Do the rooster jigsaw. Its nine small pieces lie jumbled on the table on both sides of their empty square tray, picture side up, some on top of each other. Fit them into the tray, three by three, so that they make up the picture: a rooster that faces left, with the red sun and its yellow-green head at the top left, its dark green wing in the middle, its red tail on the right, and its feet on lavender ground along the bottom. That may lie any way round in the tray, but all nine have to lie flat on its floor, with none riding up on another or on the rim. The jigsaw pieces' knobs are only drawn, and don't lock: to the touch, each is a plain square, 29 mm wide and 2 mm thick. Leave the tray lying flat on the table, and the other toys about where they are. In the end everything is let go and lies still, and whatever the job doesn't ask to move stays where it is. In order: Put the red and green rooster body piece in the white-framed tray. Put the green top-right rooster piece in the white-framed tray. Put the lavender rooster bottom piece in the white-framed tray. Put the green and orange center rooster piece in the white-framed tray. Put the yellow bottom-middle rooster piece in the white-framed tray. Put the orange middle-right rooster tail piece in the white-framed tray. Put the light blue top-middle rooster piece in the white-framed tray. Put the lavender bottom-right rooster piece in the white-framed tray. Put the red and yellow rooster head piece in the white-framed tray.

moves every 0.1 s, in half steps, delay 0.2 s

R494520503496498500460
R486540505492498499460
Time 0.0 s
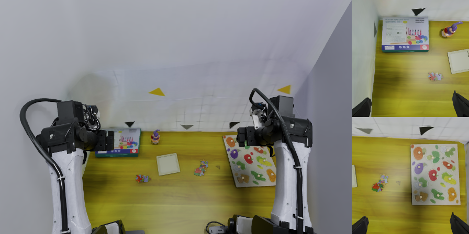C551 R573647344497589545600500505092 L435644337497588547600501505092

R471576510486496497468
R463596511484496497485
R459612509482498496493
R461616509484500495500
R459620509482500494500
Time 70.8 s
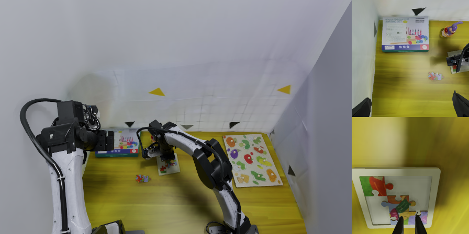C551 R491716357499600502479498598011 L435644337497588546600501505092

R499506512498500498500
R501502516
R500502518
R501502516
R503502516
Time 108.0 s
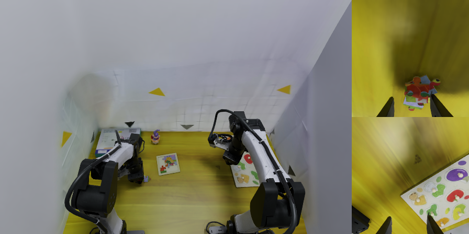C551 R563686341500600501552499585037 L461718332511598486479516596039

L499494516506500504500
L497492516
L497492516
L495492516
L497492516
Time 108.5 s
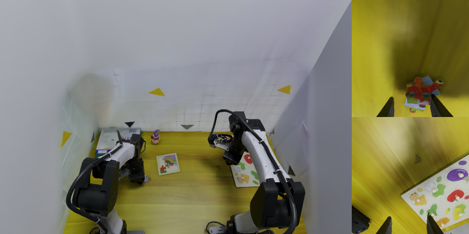C551 R563686341500600501552499585037 L461719331511598485479517596039

L497492516
L499492512
L499496508
L500498504
hold
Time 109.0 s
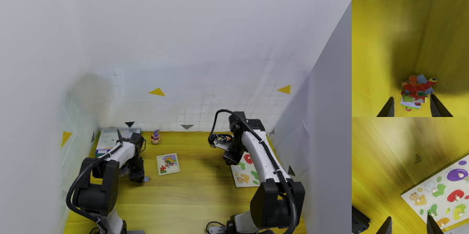C551 R563686341500600501552499585037 L461718333509599487479515597039

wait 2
L504506500513500493505
L508514501523498490505
L505518484519498490500
L506514474511498491500
L504510478505498492500
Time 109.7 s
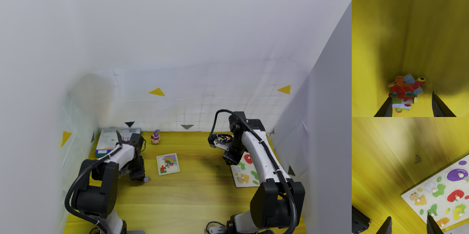C551 R563686341500600501552499585037 L461720336510599495479507598043

L504506480501498492500
L504504480497500494500
L506504480497500494500
L506504482497500494500
L504504482497500494500
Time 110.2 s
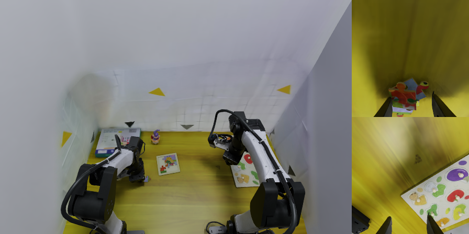C551 R563686341500600501552499585037 L461721335511599501479501598043

L503504484
L503502490
hold
L500496502
L498496504
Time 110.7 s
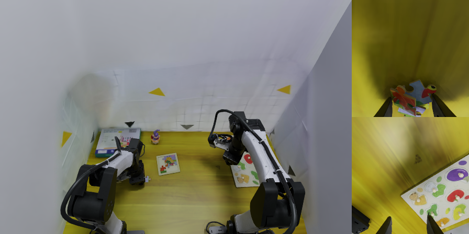C551 R563686341500600501552499585037 L462722332514599499479504598043

hold
hold
hold
L500480520508500499500
L503460540514500499500
L480446528512526499500
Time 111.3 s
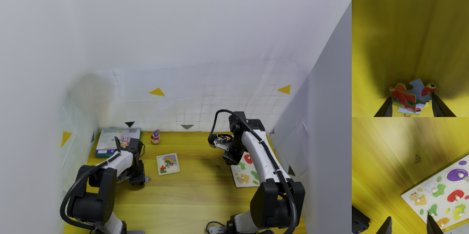C551 R563686341500600501552499585037 L462721333514599500479503598043

L455442512508550501500
L464470501510588503500
L489496507516618501500
L507510509516628501500
L510514505512626501500
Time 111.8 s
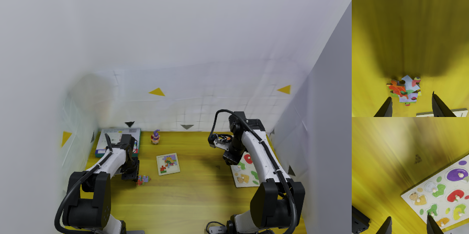C551 R563686341500600501552499585037 L457715334515599501503499600043

L512520503510606501500
L512522503508588501500
L512522503506558501500
L512526495500536500500
L511524491496520500500
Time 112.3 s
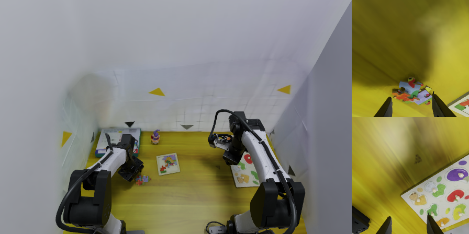C551 R563686341500600501552499585037 L458716335515599501562490578043

L509520487492512499500
L509516491494508499500
L509516491494506501500
L509516491494504501500
L507516491494504501500
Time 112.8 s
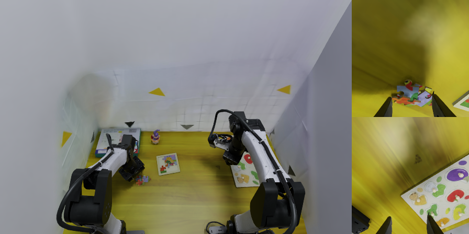C551 R563686341500600501552499585037 L459717335515599501570488570043

L503514492494502501500
L500508496
hold
hold
hold
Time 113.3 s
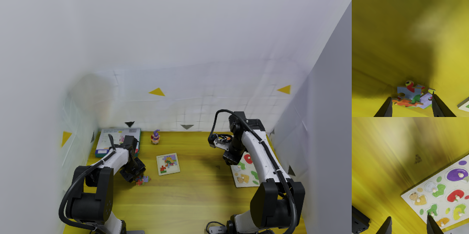C551 R563686341500600501552499585037 L460719334515599498571491570043

hold
L502472482506512504500
L501446466513526509500
L502458472531544517500
L501484490544556524500
L497508494541558532500
L493512491537556535500
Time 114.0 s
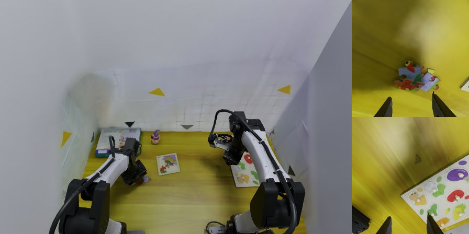C551 R563686341500600501552499585037 L462714330512599505581487557043

L490506499531544533500
L488504501526534528500
L488504503518520522500
L490502501513510513500
L492496505509504509500
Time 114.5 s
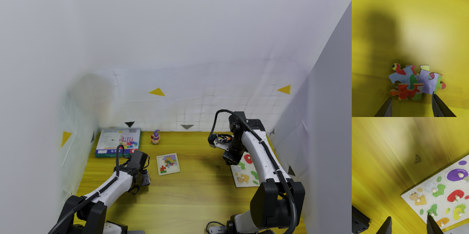C551 R563686341500600501552499585037 L464719328502597524597492525043

L494492505508500505500
L493488507508498505500
L493490507506498503500
L493488507506498503500
L493488507506498503500
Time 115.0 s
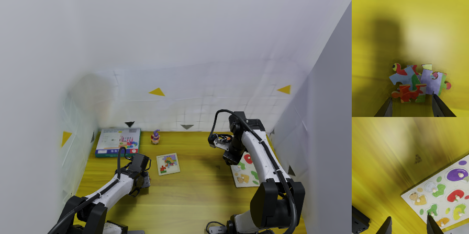C551 R563686341500600501552499585037 L463720327499597526598495521043

L495490508506498503500
L496494506
L498496502
hold
hold
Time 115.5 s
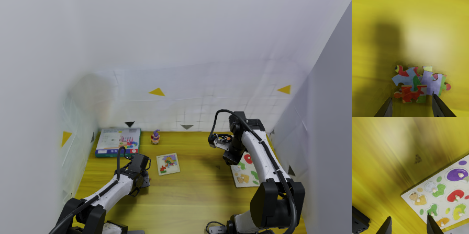C551 R563686341500600501552499585037 L463719328498596528598496521043

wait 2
L504508494
L509514491500502500500
L507520489
L505522488
L501518492
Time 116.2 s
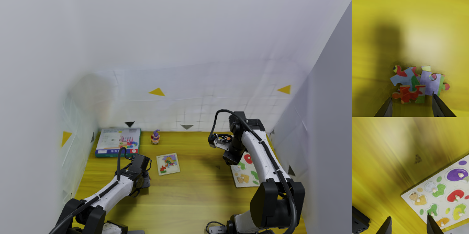C551 R563686341500600501552499585037 L463719328498596529598496520043

L501516492
L501512494
L501512494
L499512494
L499512494
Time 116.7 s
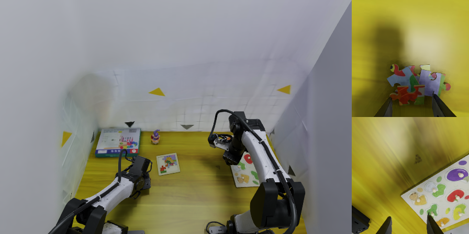C551 R563686341500600501552499585037 L464721327498595530598496519043

L499510494
L500506496
L500504498
L500504498
L500504496
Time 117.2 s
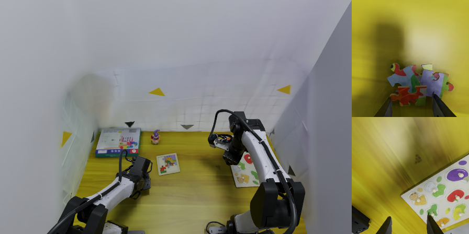C551 R563686341500600501552499585037 L464722327498596529598496520043

L500504496
L500504496
L500504496
L500504496
L500504496
L500504496
L500504496
L500504496
L500504496498500500481
L500504496498500500481
L502502496498500498490
L504502496
L504502496
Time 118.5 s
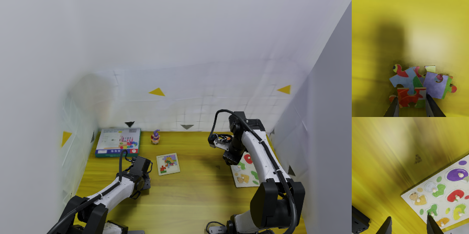C551 R563686341500600501552499585037 L463722327496595530598498521029

L504502496
L504502496498502498506
L504502496
L511480515504502494500
L517458534511502493500
L523448564502522500500
L522438598495542510500
L522446638490574519500
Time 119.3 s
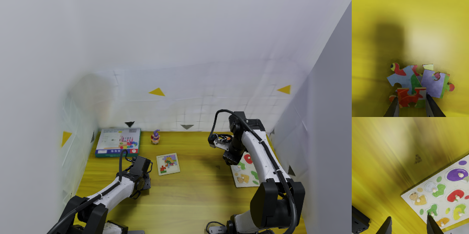C551 R563686341500600501552499585037 L464721327498596528598496520028

L517462652486598525500
L512478613484616525500
L508486571486626521500
L505486541489624513500
L503486538491618509500
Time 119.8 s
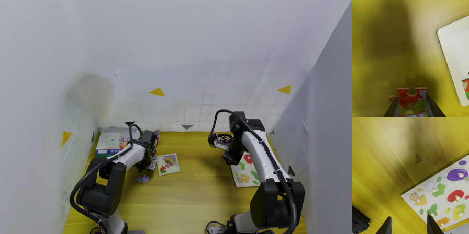C551 R563686341500600501552499585037 L470719346498600509596504472028

L501488538496598506500
L503488536500580502500
L501488534504552500500
L501488534508532501500
L499484532510518501500
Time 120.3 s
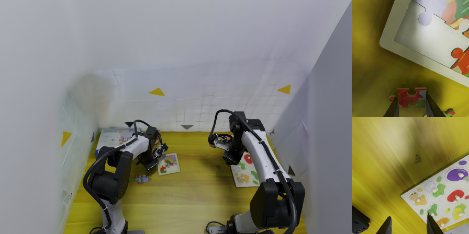C551 R563686341500600501552499585037 L471721347498600497563499422028

L497480530510510501500
L495480530510506501500
L495480530510506501500
L502486528510504503500
L506492527510504503500
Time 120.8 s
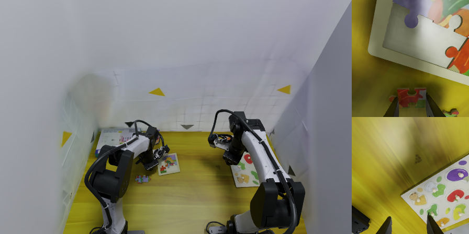C551 R563686341500600501552499585037 L471722347499600496556498417028

L504498522508504503500
L500500522508502503500
L500500518508502503500
L500502518506502503500
L499502512
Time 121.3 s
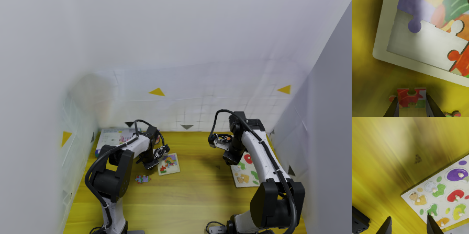C551 R563686341500600501552499585037 L472722348499600498555499417028

L499502512
L499502512
L499502512
L499502512
L497502510
L498502504
L496502502
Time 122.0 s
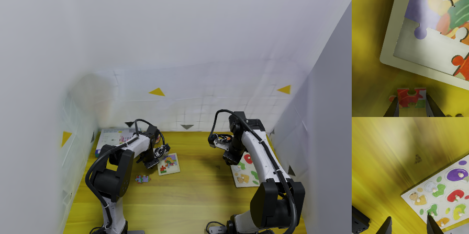C551 R563686341500600501552499585037 L472722350499600500555500417029

hold
L498502500500500502514
L498502500500500502510
hold
L501502494
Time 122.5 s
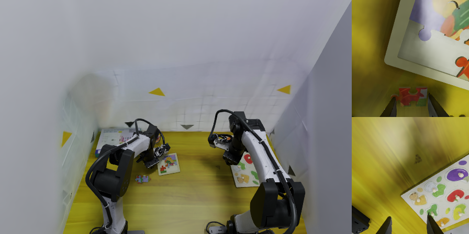C551 R563686341500600501552499585037 L472722351498600501555502416037

L499502494
L499502494
L505480510504500498500
L510456529510500497500
L509436491508462495505
L508418449507422493505
L503426416505398492500
L498440409507388493500
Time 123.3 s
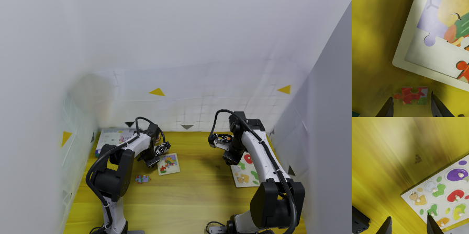C551 R563686341500600501552499585037 L473720351498600501560502420042

L490466425503392494500
L487482437499398494500
L485486469501408494500
L485484489501414494500
L484484525500420496500
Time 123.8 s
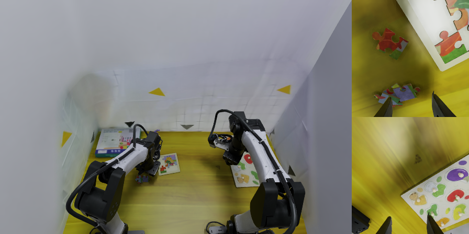C551 R563686341500600501552499585037 L473714336499600500595501468043

L482484549498426498500
L480490593498428498500
L480492619500432498500
L489496585502436498500
L496496542504440496500
